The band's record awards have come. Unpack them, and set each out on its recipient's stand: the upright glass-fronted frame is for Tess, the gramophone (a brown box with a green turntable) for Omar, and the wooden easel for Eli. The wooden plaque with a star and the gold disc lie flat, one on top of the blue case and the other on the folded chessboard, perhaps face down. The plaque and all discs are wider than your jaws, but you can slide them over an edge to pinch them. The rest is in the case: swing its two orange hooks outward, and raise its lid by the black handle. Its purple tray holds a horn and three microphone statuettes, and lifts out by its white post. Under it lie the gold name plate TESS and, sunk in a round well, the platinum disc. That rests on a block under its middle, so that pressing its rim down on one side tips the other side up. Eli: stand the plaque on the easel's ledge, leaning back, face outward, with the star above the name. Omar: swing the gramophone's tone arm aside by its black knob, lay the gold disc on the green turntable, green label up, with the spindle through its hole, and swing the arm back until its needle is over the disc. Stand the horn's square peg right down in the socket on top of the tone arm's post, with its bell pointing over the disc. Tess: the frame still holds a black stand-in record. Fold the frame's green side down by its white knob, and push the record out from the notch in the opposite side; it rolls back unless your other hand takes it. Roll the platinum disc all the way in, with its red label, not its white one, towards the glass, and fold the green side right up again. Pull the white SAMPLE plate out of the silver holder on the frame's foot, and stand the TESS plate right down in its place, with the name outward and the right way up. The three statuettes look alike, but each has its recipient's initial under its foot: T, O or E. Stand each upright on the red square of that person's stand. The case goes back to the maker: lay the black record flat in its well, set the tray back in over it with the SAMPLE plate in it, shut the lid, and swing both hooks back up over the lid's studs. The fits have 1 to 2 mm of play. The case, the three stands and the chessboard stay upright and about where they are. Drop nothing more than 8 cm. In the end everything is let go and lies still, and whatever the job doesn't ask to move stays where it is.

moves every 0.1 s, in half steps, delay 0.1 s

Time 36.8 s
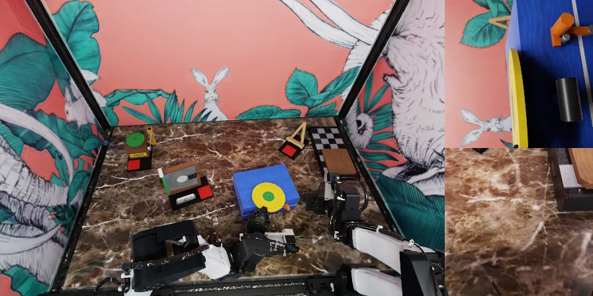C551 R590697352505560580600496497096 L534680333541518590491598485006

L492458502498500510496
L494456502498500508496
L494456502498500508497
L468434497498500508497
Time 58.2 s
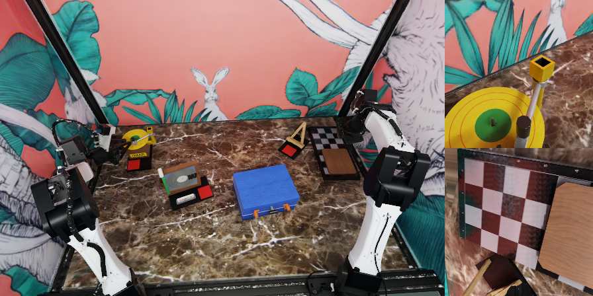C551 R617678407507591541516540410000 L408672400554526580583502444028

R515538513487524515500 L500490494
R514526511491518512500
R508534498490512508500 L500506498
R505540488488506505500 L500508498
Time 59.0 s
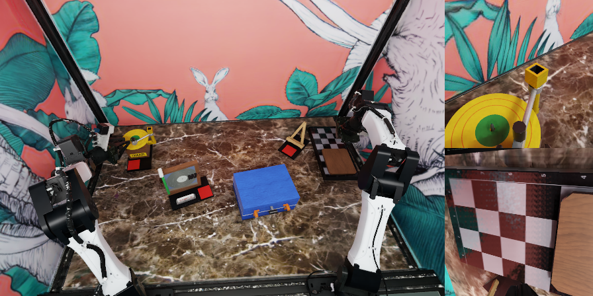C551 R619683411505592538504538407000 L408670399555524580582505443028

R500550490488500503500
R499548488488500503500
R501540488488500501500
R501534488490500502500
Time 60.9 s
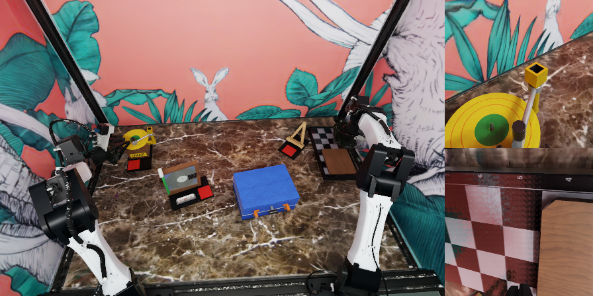C551 R619691410504595531503531405000 L408670399555525580582504443028

R499524514
R499516516
R497514514
R497518514
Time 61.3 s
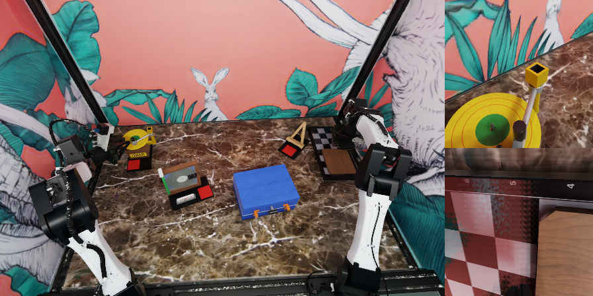C551 R619695410503595530503530405000 L408670399554525580582505443028

R495520512
R498520508
R498520506
R498514504
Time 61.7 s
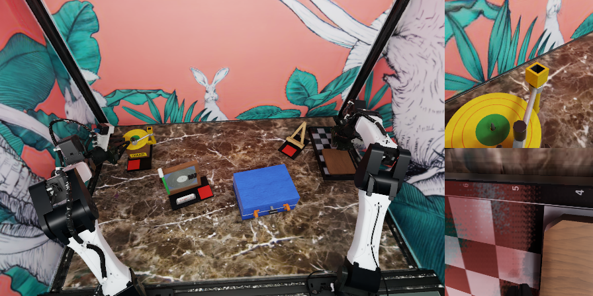C551 R619697411504595531503531405000 L408670399554525580582505443028

R498508506
R498506506
R498504506
R498504504
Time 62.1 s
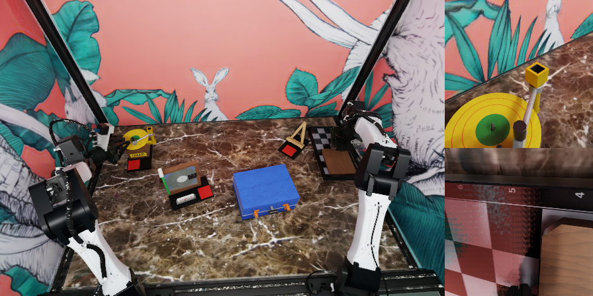C551 R619698411504595531503531405000 L408670399554525580582505443028

R496504504
R496504504
R496502502
hold
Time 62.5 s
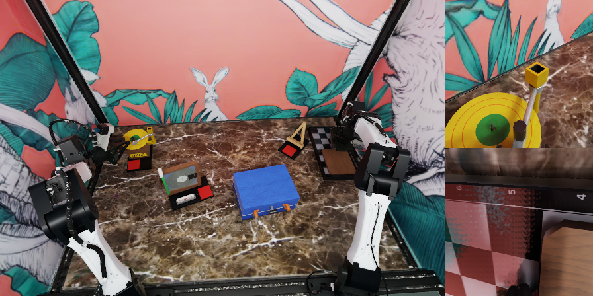C551 R619698412504595532503531405000 L408670399554525580582505443028

hold
hold
hold
R506482496504502498500
R512462493510502496500
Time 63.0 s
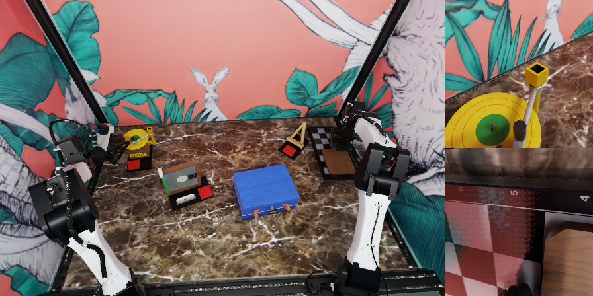C551 R620698412504595532503532405000 L408670399554525580582505443028

R509466476510500496500
R506468462508500496500
R508468452506500498500
R510470450
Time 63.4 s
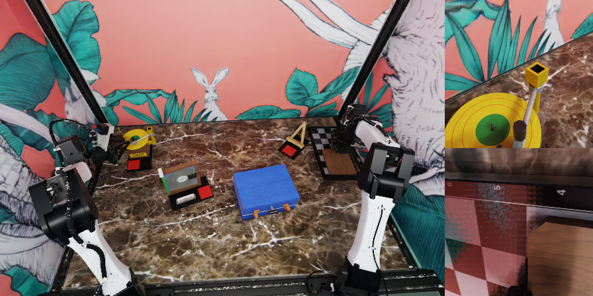C551 R619698408505594535503535406000 L408670399554525580582505443028

R508470450504498498500
R506472450502498498500
R504472462
R503474472500498500500
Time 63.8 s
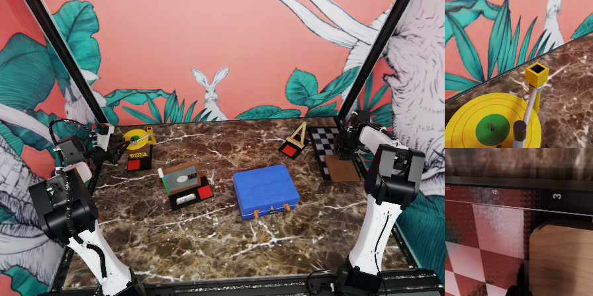C551 R620698400505594534502534406000 L408670399554525580582505443028

R501488482498498500500
R499502484494498502500
R497466486
R493428486496496500500
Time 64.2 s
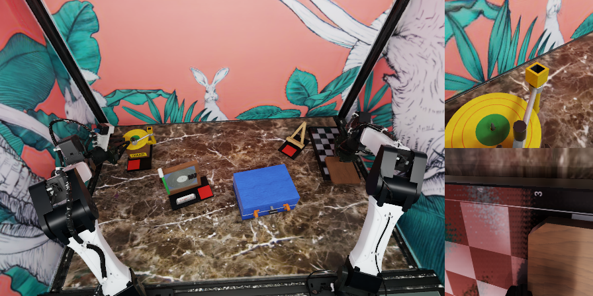C551 R619698399505594534502534406000 L408670399554525580582505443028

R494420494500496500500
R496418504506496498500
R495414486510494500540
R492404464512494501540
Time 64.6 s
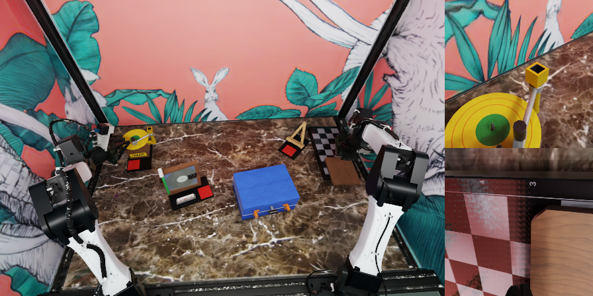C551 R619695397504595530502530405007 L408670399554525580582505443028

R486382457524492501527
R482372457532490501500
R482380459544486502500
R480392461554480502500
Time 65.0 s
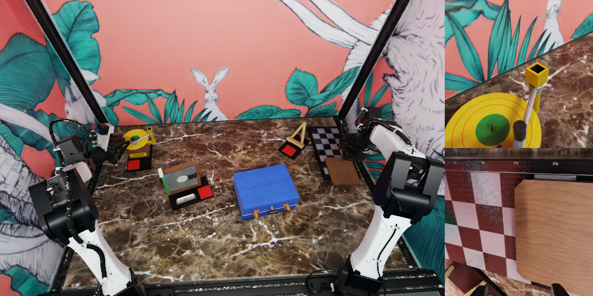C551 R617683390503593537503536407040 L408670399554525580582505443028

R478412453560476505500
R480422457566474505500
R482430459570472503500
R480436463572470501500
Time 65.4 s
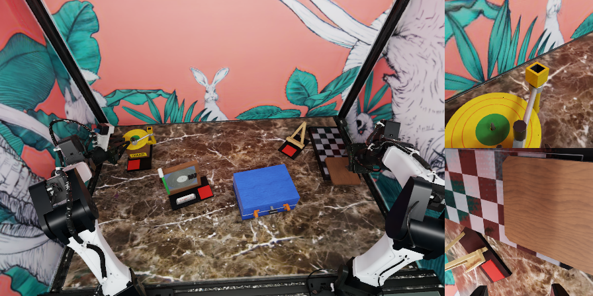C551 R614677377497584554506554416040 L408670399554525580582505443028

R482440463574468499500
R482444463576466497500
R485446467578466494500
R487448471581466490500
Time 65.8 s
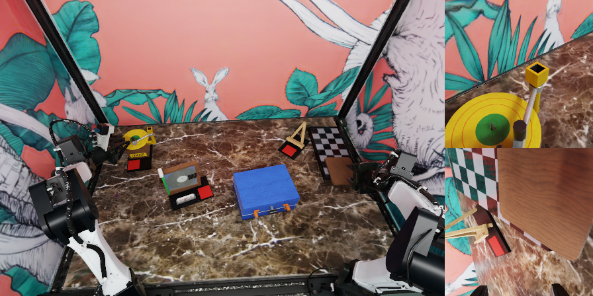C551 R612678365489567573509574433040 L408670399554525580582505443028

R493466482575468489500
R499482486569470487500
R500476498559474485500
R504492508545480486500
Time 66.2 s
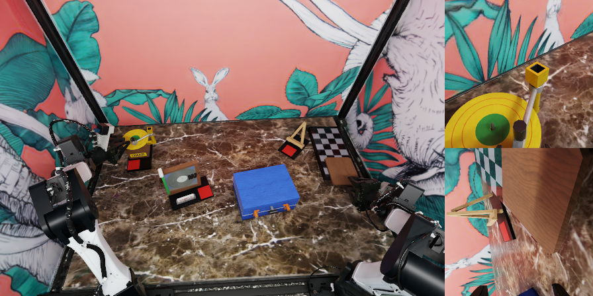C551 R612684357482548586510588453040 L408670399554525580582505443028

R505500516537484488500
R507494516529488487500
R505500514524490491500
R507496516522490491500
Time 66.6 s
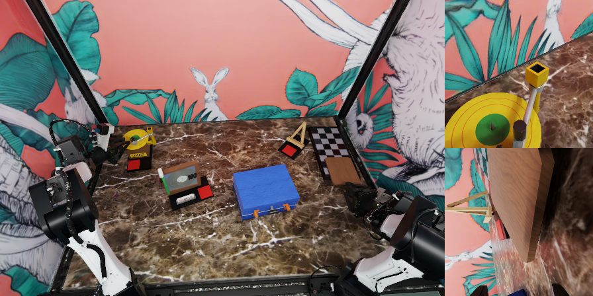C551 R613691357479541589510591461040 L408670399554525580582505443028

R507504516520492495500
R503498512516492497500
R503490512516494495500
R505486512516494495500
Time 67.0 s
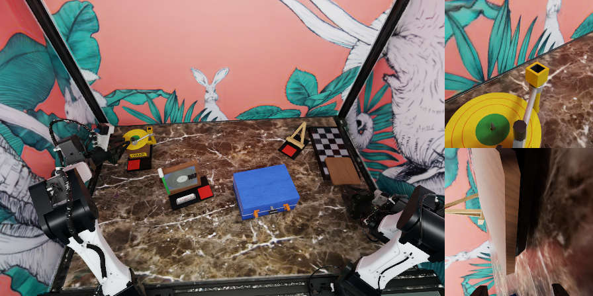C551 R613697358478539589510592462040 L408670399554525580582505443028

R504490510514494497500
R502494510512494499500
R502488510512494499500
R501484514512492497500
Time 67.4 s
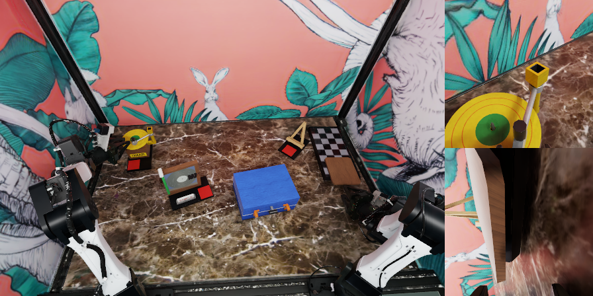C551 R614699358478538590510592463040 L408670399554525580582505443028

R499480520512492495500
R499480524512490493500
R501478522512492493500
R501478518512492495500
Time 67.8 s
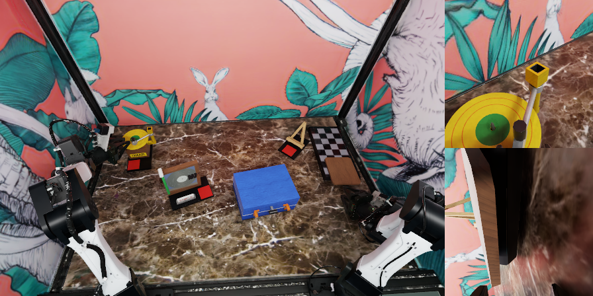C551 R614700359478538590510593464040 L408670399554525580582505443028

R499478514510494494500
R499478514510494494500
R499478514510494494500
R501478514510494494500
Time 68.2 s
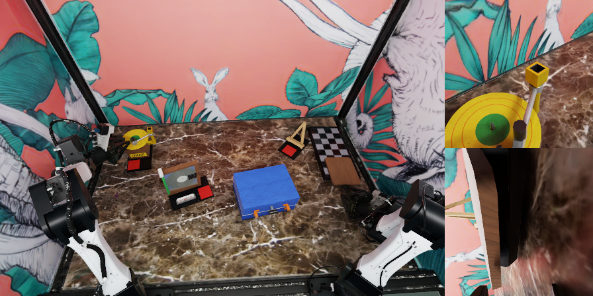C551 R614700359478537590511593465040 L408670399554525580582505443028

R501480512508494496500
R500482510508494496500
R498488506506496498500
R496492502
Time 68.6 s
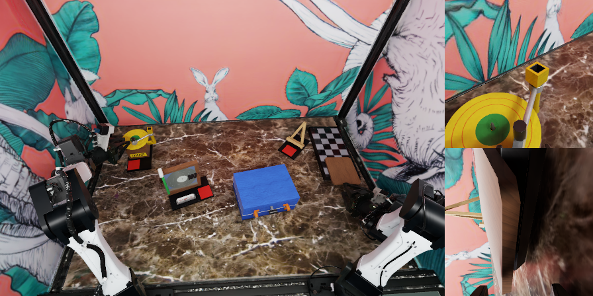C551 R615698361477535591513594468040 L408670399554525580582505443028

R498496500
hold
hold
hold
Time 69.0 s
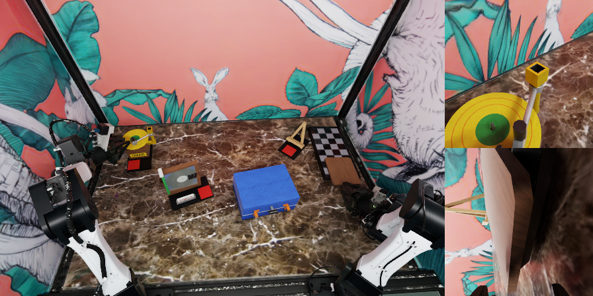C551 R614697361476533591514594469040 L408670399554525580582505443028

hold
R502500508
R501500518498502500500
R499502526
R501504528
R503508524496506502500
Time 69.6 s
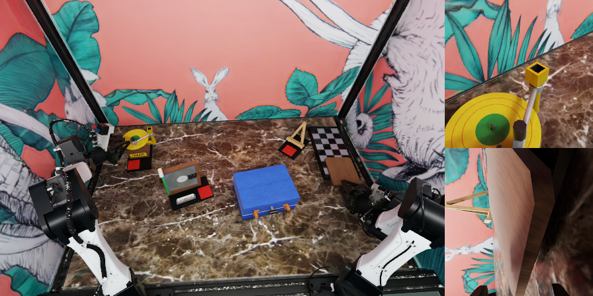C551 R613696363474532591515594471040 L408670399554525580582505443028

R505510522496508502500
R507510522496508500500
R507508522498508500500
R509508516498508500500
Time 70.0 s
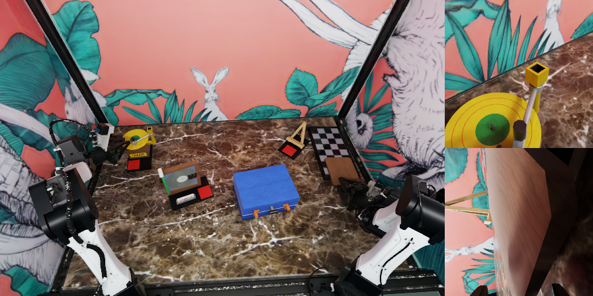C551 R612697367473533591514594470040 L408670399554525580582505443028

R509508512498506500500
R510508510498506500500
R510506510498506500500
R508508508496506500500
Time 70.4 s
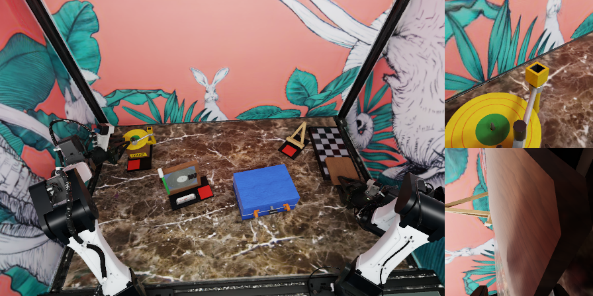C551 R611697368473532591514594470040 L408670399554525580582505443028

R510508506496506500500
R510508504496506498500
R510508504496506500500
R510508502496506500500
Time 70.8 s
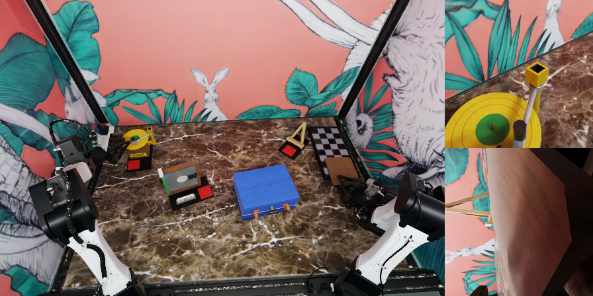C551 R611697368474532591514594470040 L408670399554525580582505443028

R508508502
R504508500
R502508500
R500506498
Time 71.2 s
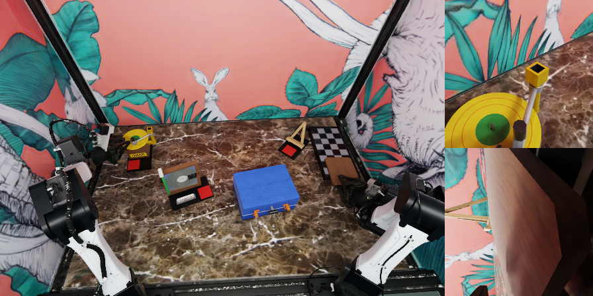C551 R613697369476533591514594469040 L408670399554525580582505443028

hold
hold
hold
hold
R498498500500500500460
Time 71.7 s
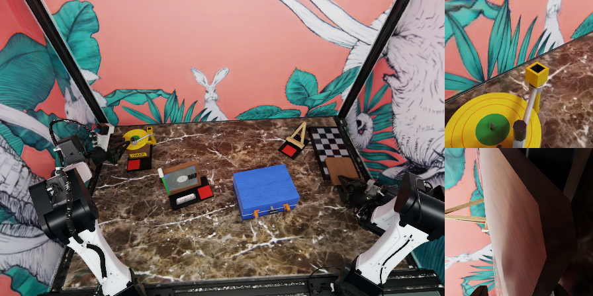C551 R613698369476534591513594468040 L408670399554525580582505443028

R498500500500500500460
R500500500500500500481
R498516492492502504488
R496518492492502504488
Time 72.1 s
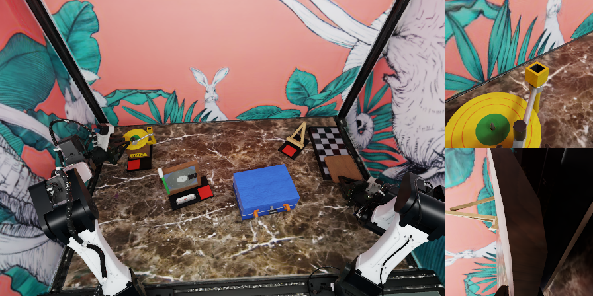C551 R613696370475530592515595473012 L408670399554525580582505443028

R496518492492502504488
R493510488486502507490
R489502483479502511490
R489478481477504513490
R487458481477502515490
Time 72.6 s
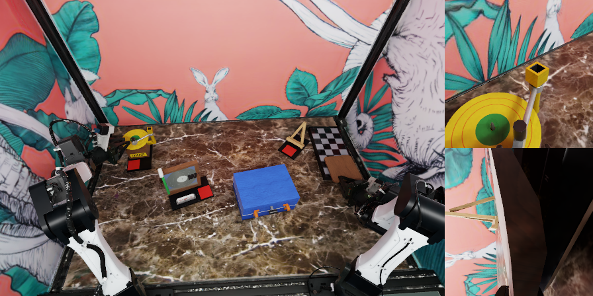C551 R612694369475533591514594470012 L408670399554525580582505443028

R483448481473504519490
R479448477467506523491
R475446475463508528492
R473438475461510530492
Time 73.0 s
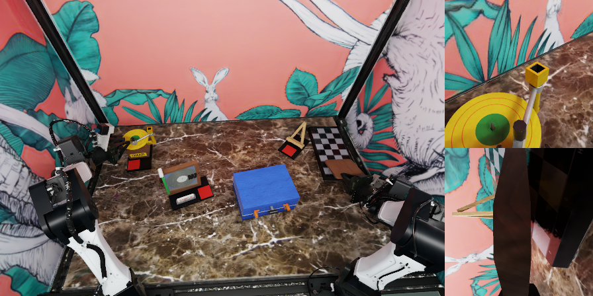C551 R610686367476543587506590457008 L408670399554525580582505443028

R471426479464510532493
R471414483467512531493
R473412485469512531493
R474408489473512529493
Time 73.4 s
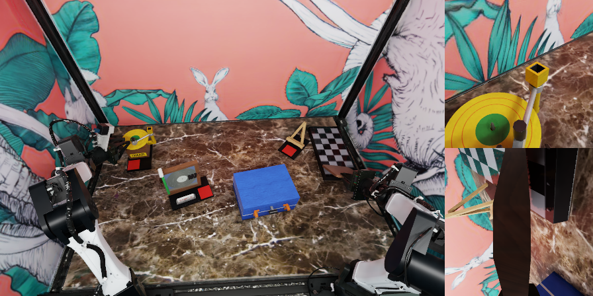C551 R606678363473558577490577438008 L408670399554525580582505443028

R474412491473512529493
R472418491473512531493
R472420491473512531493
R474424493475514531493
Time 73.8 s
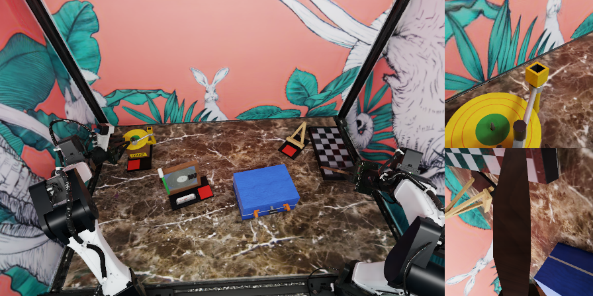C551 R602669361468569565475560424008 L408670399554525580582505443028

R474428493473514531493
R472432495472514533493
R472432495472512533493
R470430495474512533493
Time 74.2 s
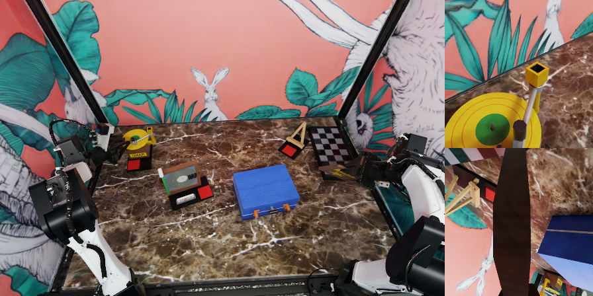C551 R599661359462575554462541417008 L408670399554525580582505443028

R470430499476512533493
R470430501478512533493
R479434513489510526493
R489438524501508518493
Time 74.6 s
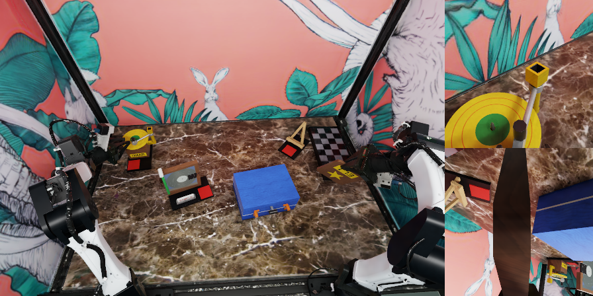C551 R596654358456579543453520414008 L408670399554525580582505443028

R491450526507504512493
R493458524512502509493
R493464522514500509493
R495466522516500507493
